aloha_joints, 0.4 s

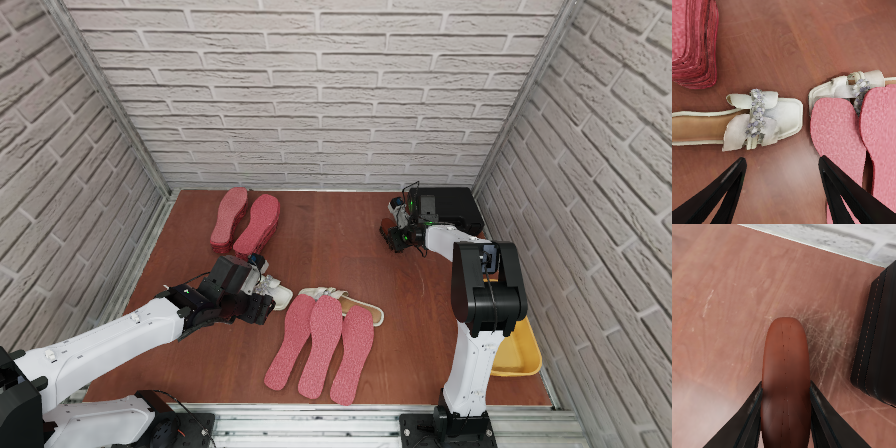R joints 2 119 77 -12 -12 -16, 511 -252 51, 57 23 -79, 38 -93 0, 43. L joints -33 75 42 -25 -2 -10, 270 135 94, 45 -26 -85, -40 -92 7, 74. Camera -52 -57 802, 63 -1 -78, 0 -100 1
[-0.574, 1.315, 0.732, -0.430, -0.033, -0.174, 0.79, 0.036, 2.068, 1.352, -0.213, -0.213, -0.283, 0.46]

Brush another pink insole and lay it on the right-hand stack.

[-0.829, 1.155, 0.592, -0.426, -0.156, -0.433, 0.80, 0.036, 2.068, 1.352, -0.213, -0.213, -0.283, 0.30]
